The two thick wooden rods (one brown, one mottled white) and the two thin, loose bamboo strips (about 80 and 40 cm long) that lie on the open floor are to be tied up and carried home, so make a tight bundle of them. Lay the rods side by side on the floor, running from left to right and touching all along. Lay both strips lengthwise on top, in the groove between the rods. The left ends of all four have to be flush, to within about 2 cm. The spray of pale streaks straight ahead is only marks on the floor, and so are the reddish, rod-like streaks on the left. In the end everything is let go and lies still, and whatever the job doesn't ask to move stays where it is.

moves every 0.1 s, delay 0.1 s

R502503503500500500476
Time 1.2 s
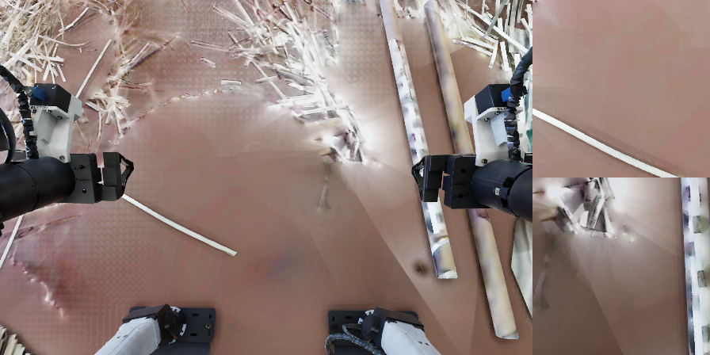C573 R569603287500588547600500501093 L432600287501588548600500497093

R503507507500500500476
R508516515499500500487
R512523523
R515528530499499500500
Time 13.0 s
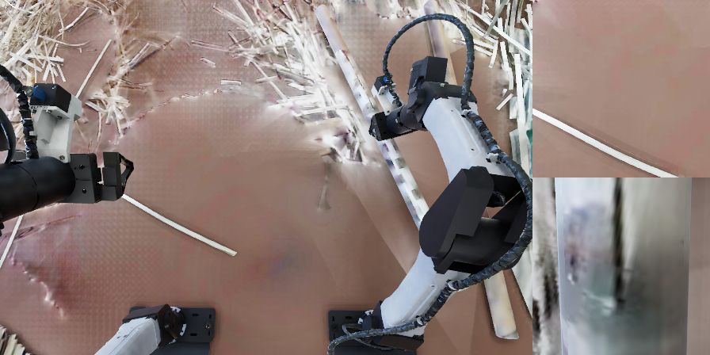C573 R569668336487595527595504531040 L432600287501588548600500497093

R457484487504482499490
R456488484502482499490
R456489483501482499490
R456489482501481499490
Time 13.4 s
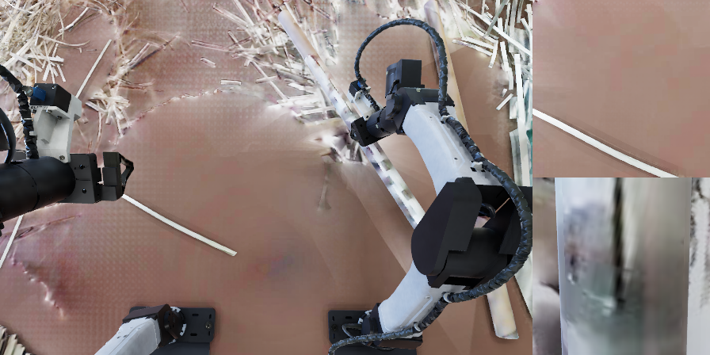C573 R555666333483595526589503546040 L432600287501588548600500497093

R456488482502480499490
R457488480502480499490
R457488479501479499490
R457488479501478500490
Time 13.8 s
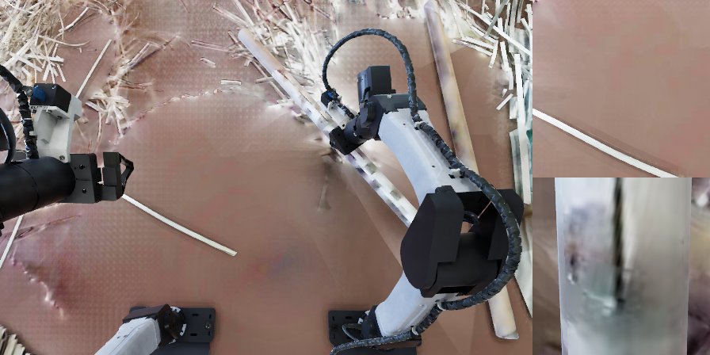C573 R541666328480595522579502561040 L432600287501588548600500497093

R458489477501477500490
R459490473500476500490
R460491470500475500490
R462491468500473500490
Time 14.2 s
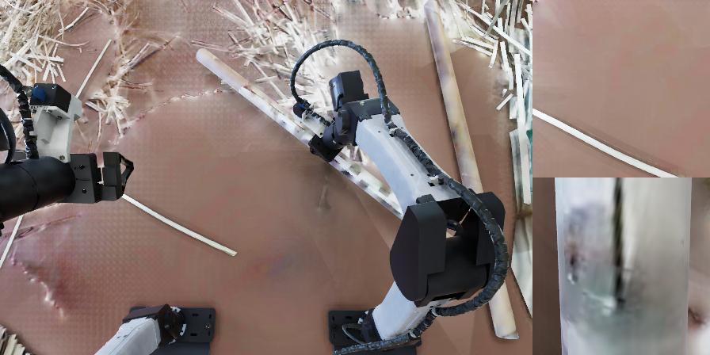C573 R528666323476595519565501576040 L432600287501588548600500497093

R464491466500472500490
R469492465499470500490
R473493464499469501490
R480500463498469501490
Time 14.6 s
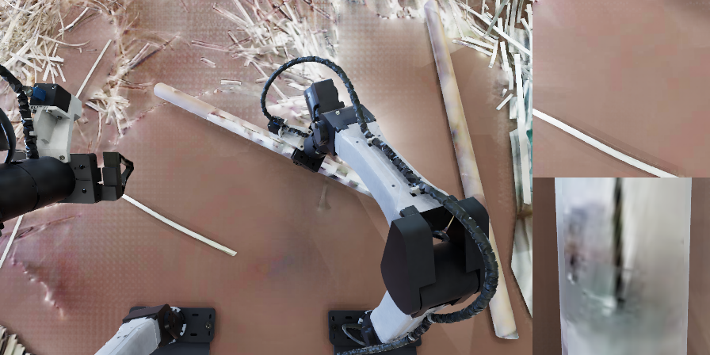C573 R516665316472595513543501590040 L432600287501588548600500497093

R486505462498469500490
R492503469498476500490
R496506473498480500490
R497506478498483501490
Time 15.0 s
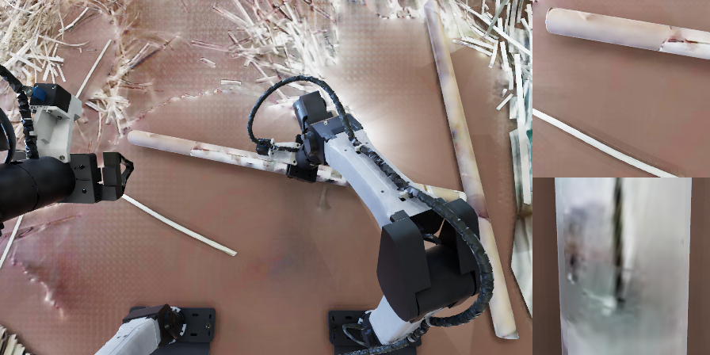C573 R512668309470595505519501598040 L432600287501588548600500497093

R498508479498484501490
R497505481498487501490
R497505484498490502490
R496505486498492502490
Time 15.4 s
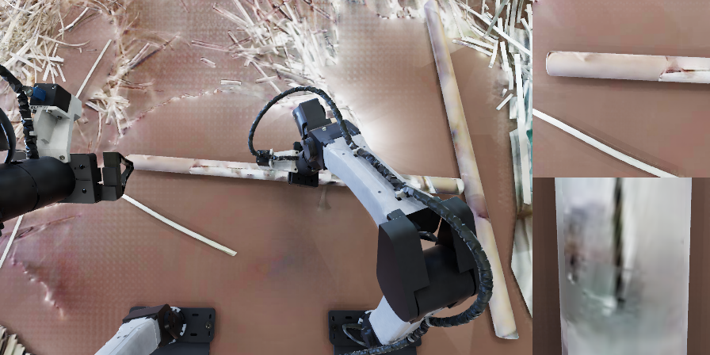C573 R512672306470595502509500600040 L432600287501588548600500497093

R497506486497493502490
R497506487497494501490
R497506487496495501490
R497507486496495501490
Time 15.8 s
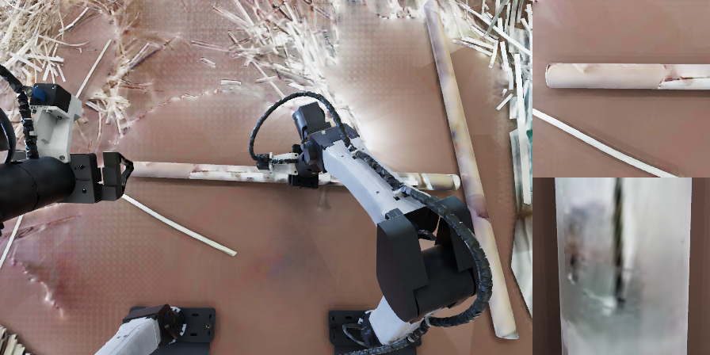C573 R512673306469595503505499600040 L432600287501588548600500497093

R498509486495496501490
R498508485495496501490
R498506485494496500490
R498505486494496500490
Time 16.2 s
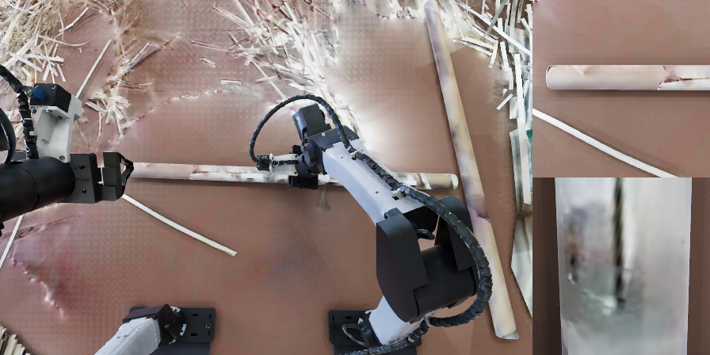C573 R512674306469595504505498600040 L432600287501588548600500497093

R498505486494496500490
R498504486494496500490
R498504486494496500490
R498504486494497500490
R499504489495498500490
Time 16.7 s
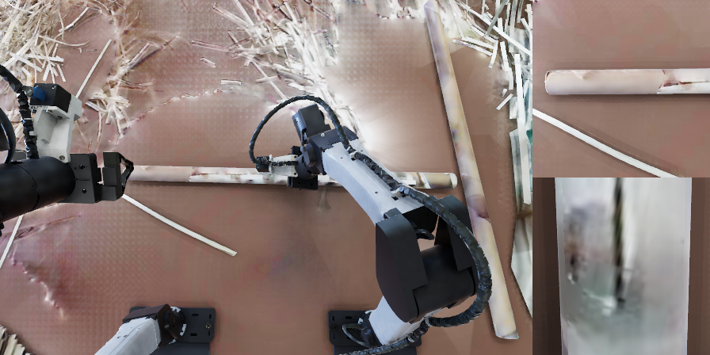C573 R511674305469595502503499600040 L432600287501588548600500497093

R500504492496499500490
R501504496
R501503498
hold
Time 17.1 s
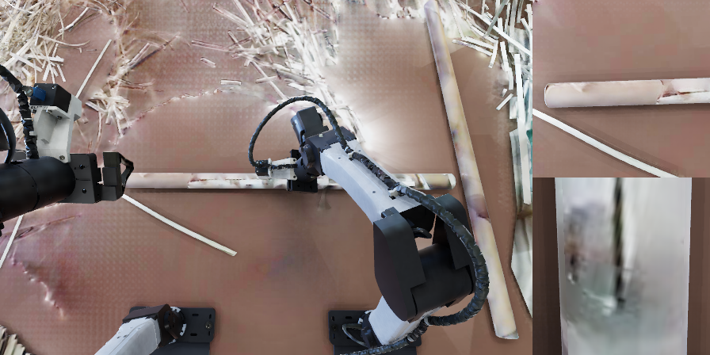C573 R511675302468595498501502600040 L432600287501588548600500497093

hold
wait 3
R501501500500501500527
R501501500500501500527
R502501500500501499518
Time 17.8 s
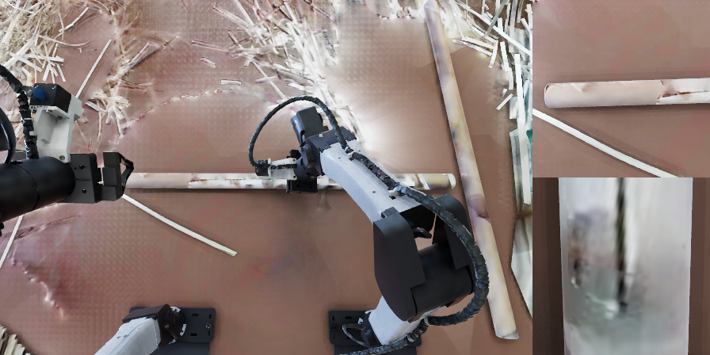C573 R510675302467594498501503600056 L432600287501588548600500497093

R505502501
R505502501501501497500
R505503501501501497500
R506499501
R507496500
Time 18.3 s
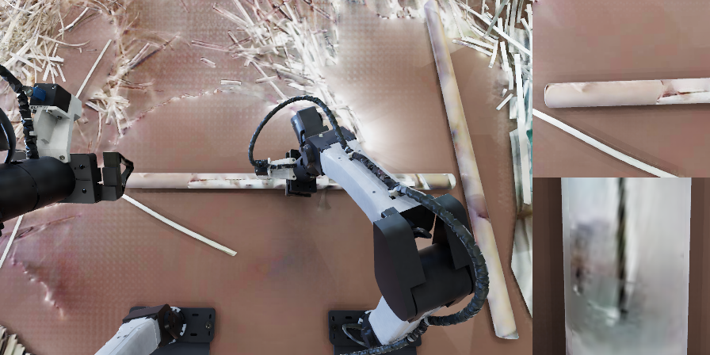C573 R510675302466594498501503600065 L432600287501588548600500497093

R509487499
R510478500
R513470501
R516463503502501499500
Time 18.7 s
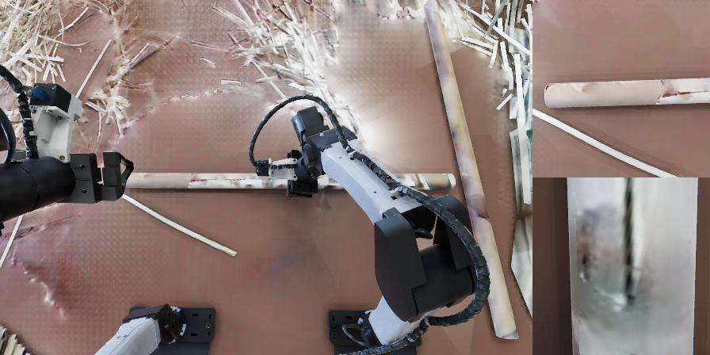C573 R511674302468595497501504600065 L432600287501588548600500497093

R524467504502504499500
R530474502501507499500
R538483503500511499500
R542488504500514499500
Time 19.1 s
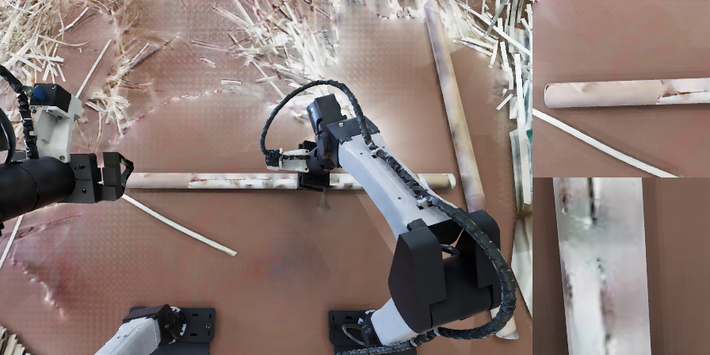C573 R518665304467594501508502600065 L432600287501588548600500497093

R544492503500516500500
R544495501499516500500
R543496502500517500500
R542495504500517500500
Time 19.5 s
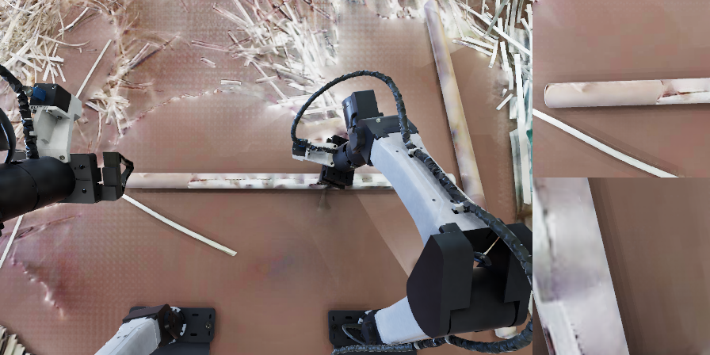C573 R532664307467594506525502597065 L432600287501588548600500497093

R541495504501517500500
R542494505501518500500
R542494505501518500500
R542494506501518500500
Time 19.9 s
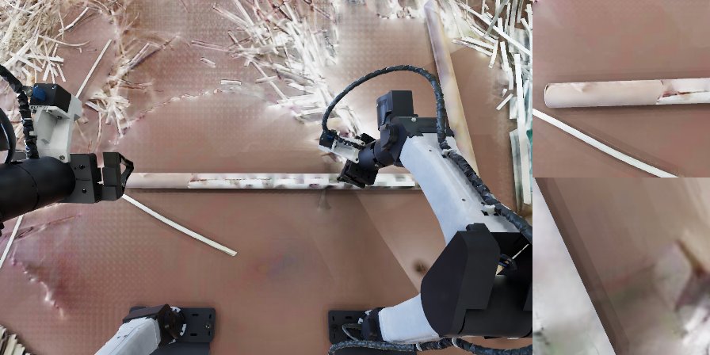C573 R546664309469594511543503590065 L432600287501588548600500497093

R542494507501518500500
R541494508502518500500
R542493509502518499500
R542493512502518499500
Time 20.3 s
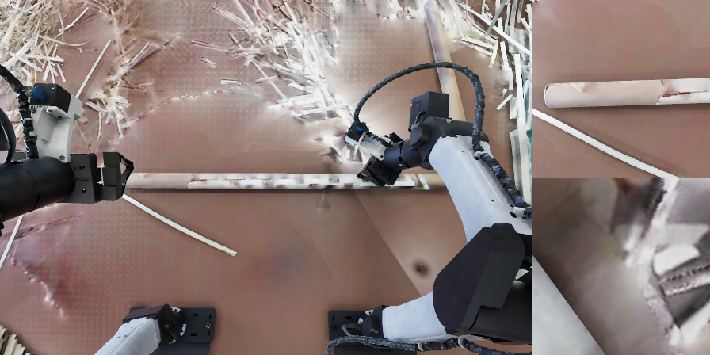C573 R560663310471594517559504580065 L432600287501588548600500497093

R543493513502518499500
R544495513502518499500
R544500511500518500500
R544501510500518500500
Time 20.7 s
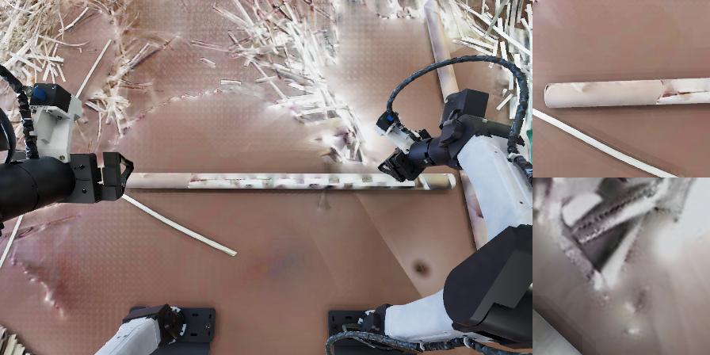C573 R573661313475594524573502568065 L432600287501588548600500497093

R545501511500518499500
R545500511500519499500
R545500511500519499500
R545500511500519499500
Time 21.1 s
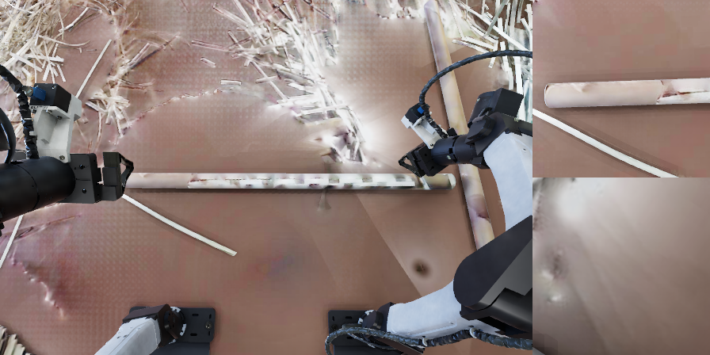C573 R587661316479593529585502553065 L432600287501588548600500497093

R545500510500519499500
R546500510500519499500
R546500510500519500500
R546501509499520500500
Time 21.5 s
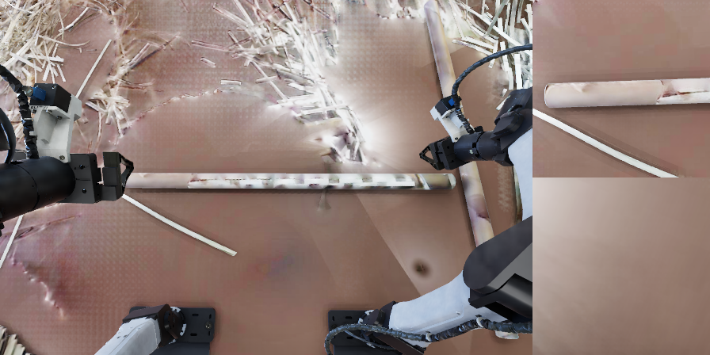C573 R601660319486593533593502536065 L432600287501588548600500497093

R544501508499519500500
R538502505498517500500
R530503503498514500500
R525503502498512500500
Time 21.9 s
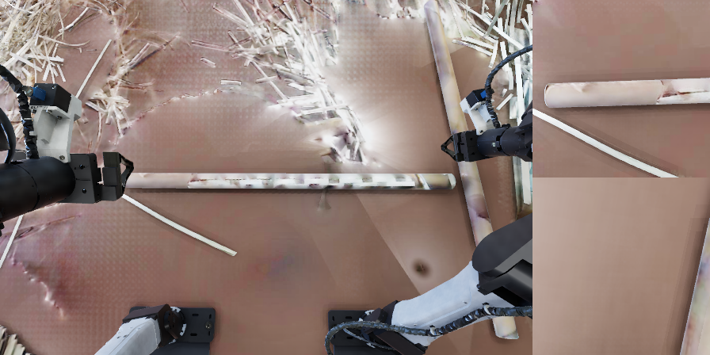C573 R615660322492593537598501519065 L432600287501588548600500497093

R522503501498511500500
R520503501498509500500
R518503501498508500500
R516503500498507500500
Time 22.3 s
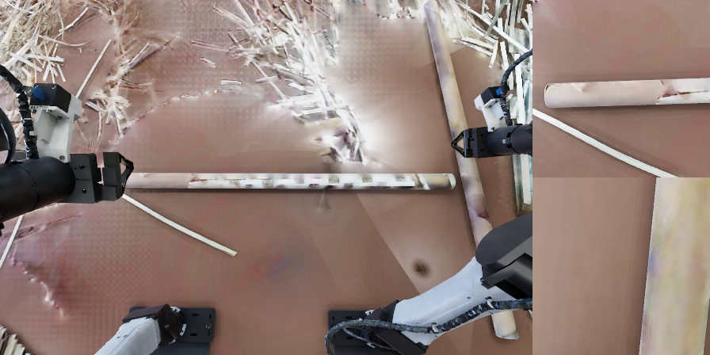C573 R621659323495593537600501510065 L432600287501588548600500497093

R513504500498506500500
R512504500498506500500
R512504500499505500500
R514503500499505499500
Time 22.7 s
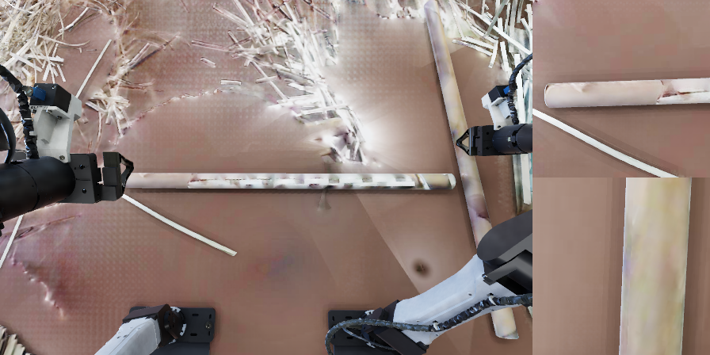C573 R623659324496593537600502505065 L432600287501588548600500497093

R512503499499504499500
R509503500499504499500
R506503500499503499500
R505504500
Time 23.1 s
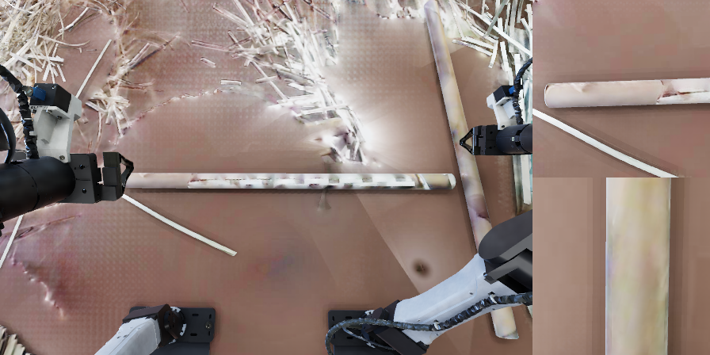C573 R625659324497593537600502502065 L432600287501588548600500497093

R505504500
R505503500
R504503500
R504502501
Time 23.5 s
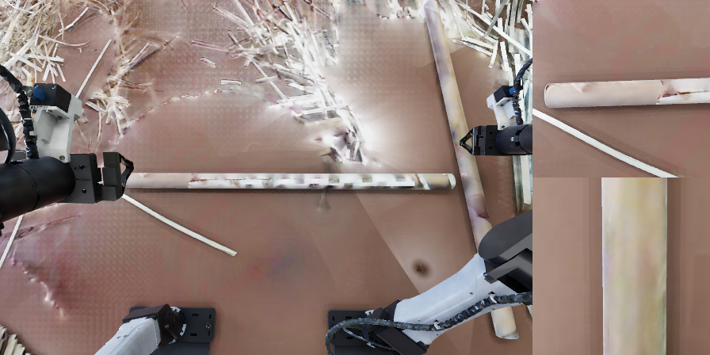C573 R626660323498593536600502501065 L432600287501588548600500497093

R503500501
R503499501
R502499501
R501499501
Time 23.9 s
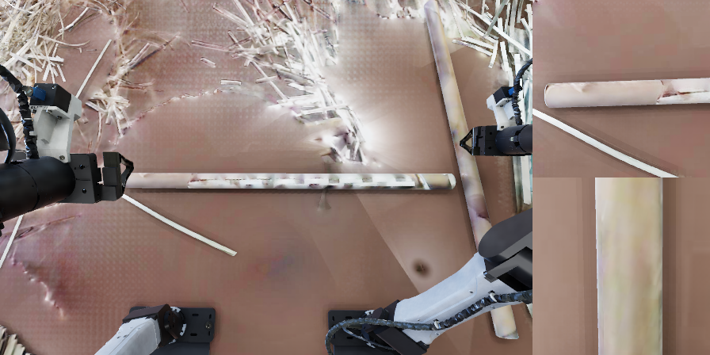C573 R626661323499593536600501500065 L432600287501588548600500497093

hold
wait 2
R500503502
R500508504
R500517507
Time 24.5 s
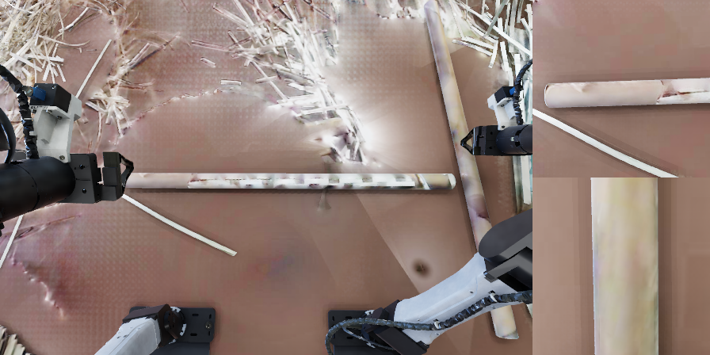C573 R627661324499593536600501500065 L432600287501588548600500497093

R500524509
R499522508
R499521507
R498518506
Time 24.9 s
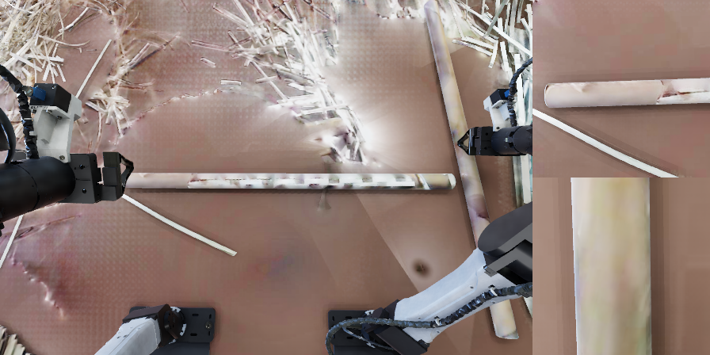C573 R628666326500593537600501499065 L432600287501588548600500497093

R497518506
R495517505
R494516504
R493512503
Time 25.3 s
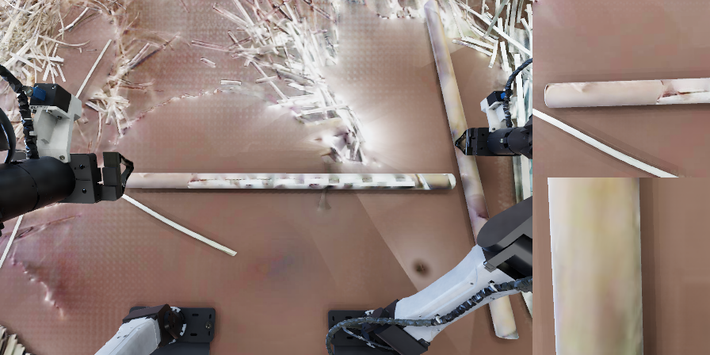C573 R630670327500593537600500499065 L432600287501588548600500497093

R493512503
R492514502498498502500
R492516503498498502500
R492514502498498502500
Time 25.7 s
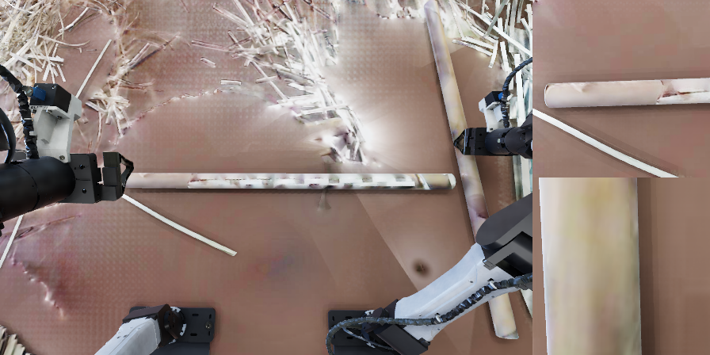C573 R630672328500593537600500499065 L432600287501588548600500497093

R493508503
R493503503
R493501503
R493501503
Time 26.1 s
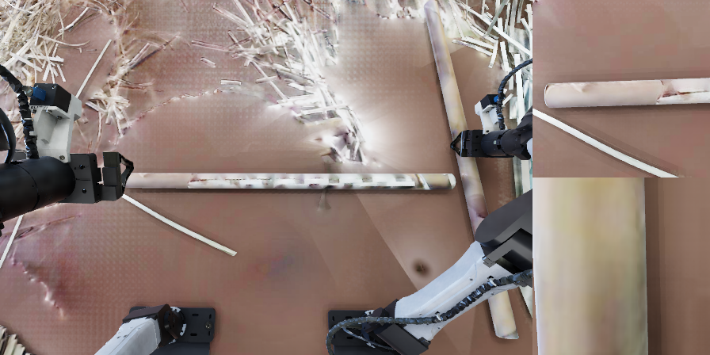C573 R630674328499593536600501499065 L432600287501588548600500497093

R493501503
R494501502
R496501501
R498501500
hold
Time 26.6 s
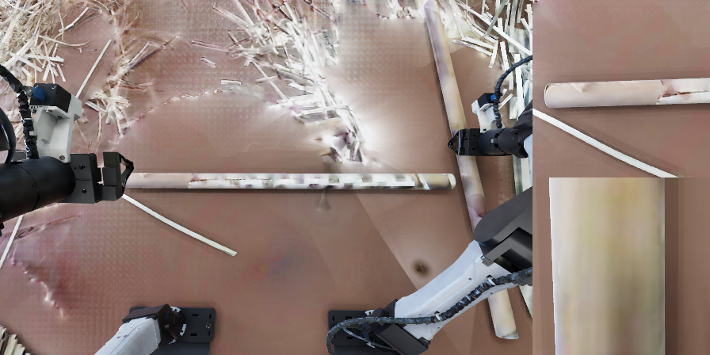C573 R628674329499593536600501500065 L432600287501588548600500497093

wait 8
R500501499500500500460
R500501499500500500460
R500501499499500500479
R502501499499501499489
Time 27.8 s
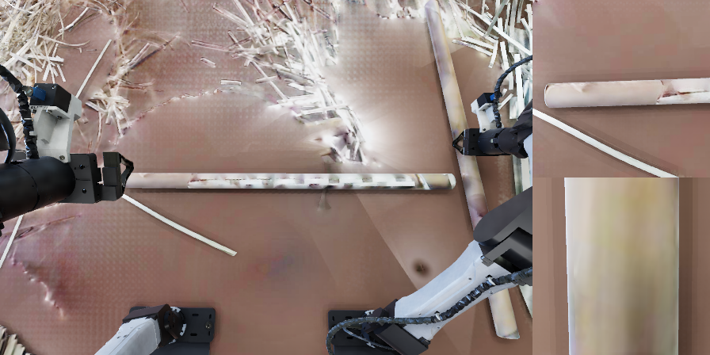C573 R628674329498593537600502500037 L432600287501588548600500497093

R501501499499500499489
R502501499499500499489
R501499499
R501497498
R501489498
R501482499
R501470498
R501459499
R497450499
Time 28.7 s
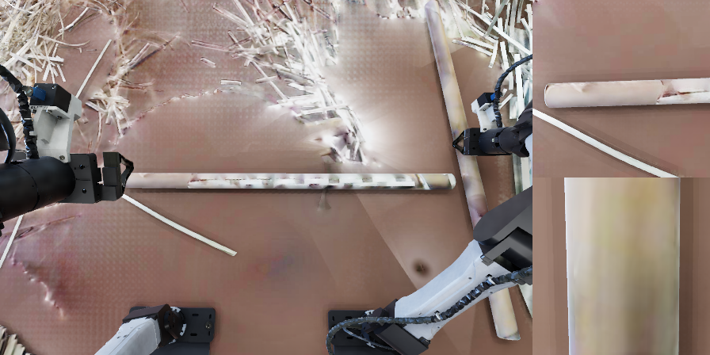C573 R627673328497594535600504500037 L432600287501588548600500497093

R493445501502498498490
R486445502504496497490
R479443503505495497490
R480445504506495496490
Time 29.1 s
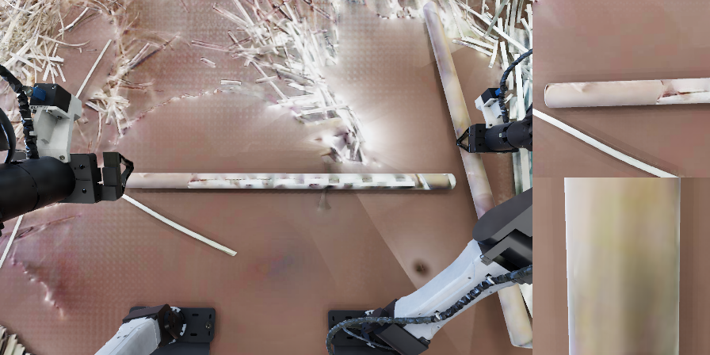C573 R625668327495595531600505501037 L432600287501588548600500497093

R482444503507495496490
R490448503508496496490
R497452504509498495490
R501454505509499495490
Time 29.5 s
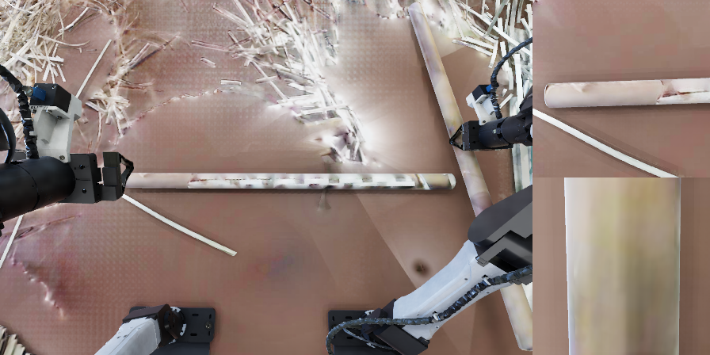C573 R620665327492596528600507505037 L432600287501588548600500497093

R502455506510499495490
R502455506510499495490
R502455506510499495490
R502457507510499495490
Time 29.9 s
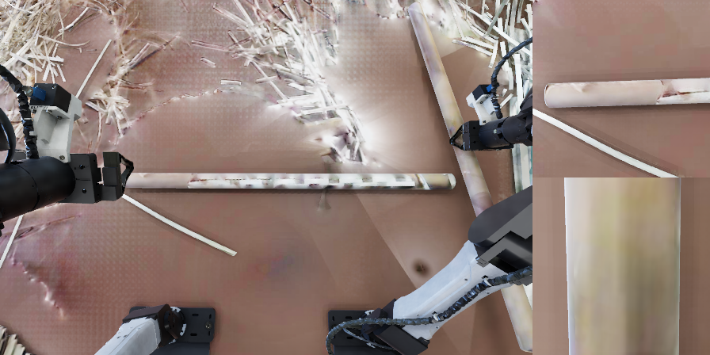C573 R619664326492596528600507505037 L432600287501588548600500497093

R503463507509499495490
R503473507507499496490
R502486506505499498490
R502496506
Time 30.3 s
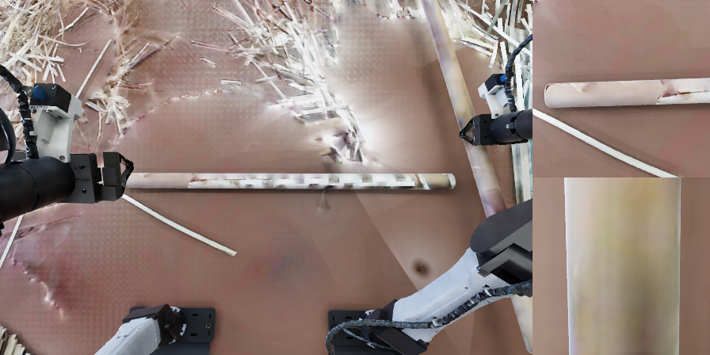C573 R620655327496594534600502506037 L432600287501588548600500497093

R501500505
R501500504
R501501504
R501501503
R501502503
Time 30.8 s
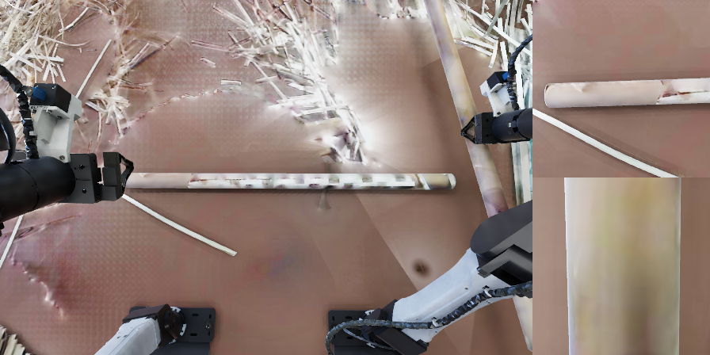C573 R620654327496594535600502506037 L432600287501588548600500497093

R501502502
R501502501
R501502501
R501503500
